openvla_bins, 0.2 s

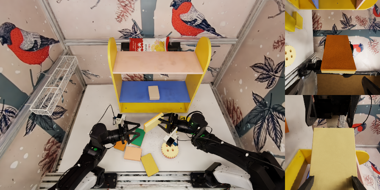R 84 132 716, -96 -20 19, -2 -65 -76, 56. L -25 178 693, 96 -19 19, 2 -66 -75, 94. Camera 898, -1 -64 -77

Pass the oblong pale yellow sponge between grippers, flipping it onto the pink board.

128 128 128 128 129 128 41 129 128 130 127 128 128 255
